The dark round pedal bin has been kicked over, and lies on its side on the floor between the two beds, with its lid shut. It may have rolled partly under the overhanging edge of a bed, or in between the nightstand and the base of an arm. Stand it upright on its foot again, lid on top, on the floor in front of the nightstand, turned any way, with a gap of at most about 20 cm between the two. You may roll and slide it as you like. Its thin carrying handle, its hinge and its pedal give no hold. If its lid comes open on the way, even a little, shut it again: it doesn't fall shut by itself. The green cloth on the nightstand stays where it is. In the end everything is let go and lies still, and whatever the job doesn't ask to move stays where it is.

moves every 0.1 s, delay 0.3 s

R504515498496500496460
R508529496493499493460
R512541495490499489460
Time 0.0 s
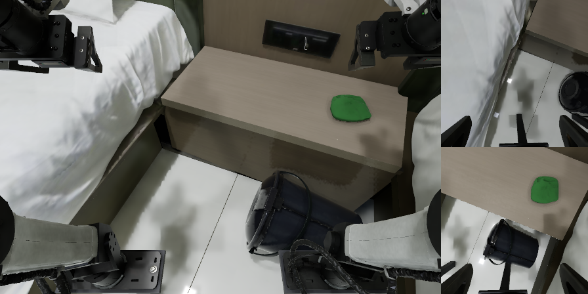C553 R569564343502588547600498499094 L431564343502587548600498499094

R511526496495498489460
R513522497497498487460
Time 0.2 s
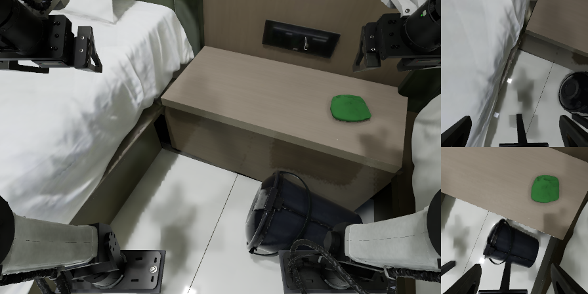C553 R570569343502590543600498499055 L431564343502587548600498499094

R515522496497497486475
R516531493494497484492
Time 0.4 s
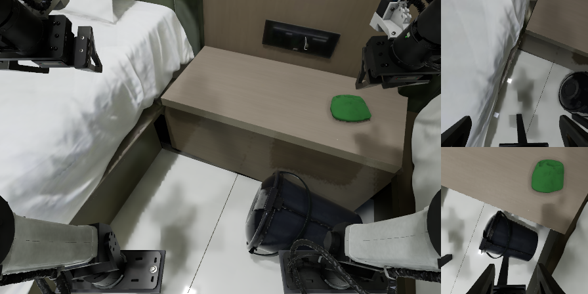C553 R571577341505594535600494500026 L431564343502587548600498499094

R513522496496497487500
R514522496497497486500
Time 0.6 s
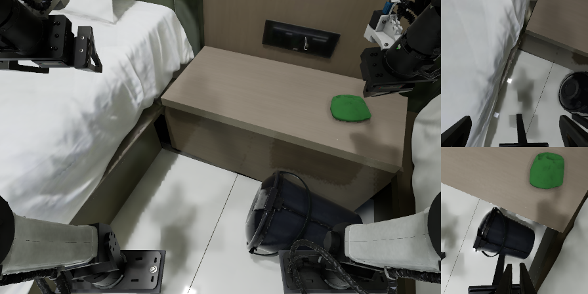C553 R572581341509594533599490502000 L431564343502587548600498499094

R515524496497496485500
R516533492494496484500
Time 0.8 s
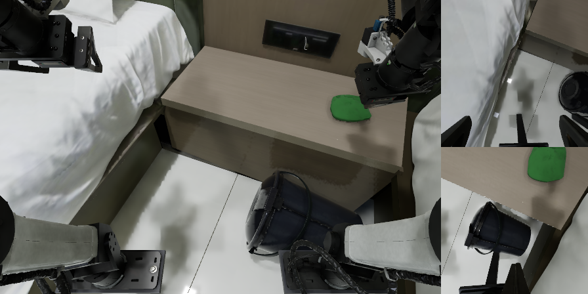C553 R574587339513595527599485504000 L431564343502587548600498499094

R514522495496496486500
R515520496497496486500
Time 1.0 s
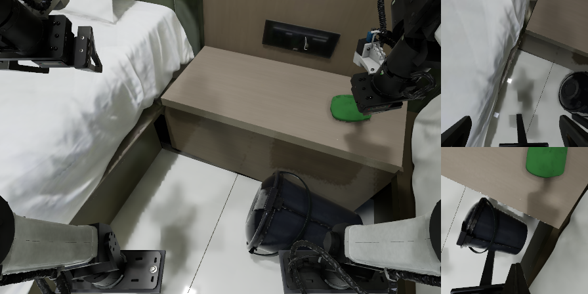C553 R575592339517595525598481506000 L431564343502587548600498499094

R517523496497496485500
R517532492494495484500
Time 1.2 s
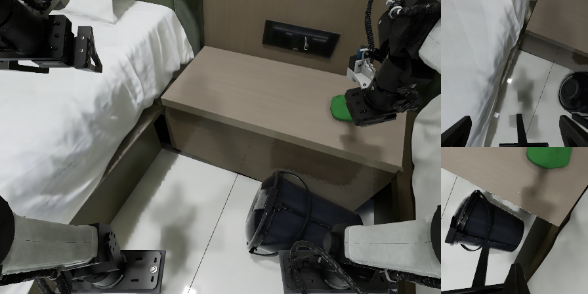C553 R576599337522596520597476510000 L431564343502587548600498499094

R514522494496496486500
R515521495497496486500
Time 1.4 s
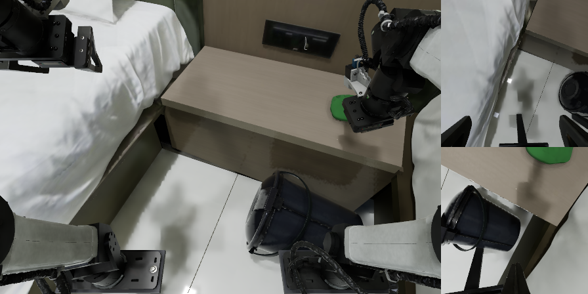C553 R578603336526595519595472512000 L431564343502587548600498499094

R517524495496495485500
R518533490493495484500
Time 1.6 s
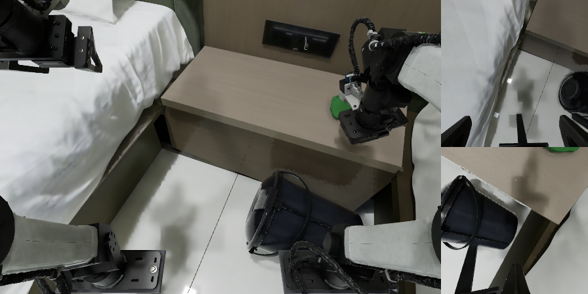C553 R579609334530594514593468516000 L431564343502587548600498499094

R514523493495495486500
R515524495495495486500
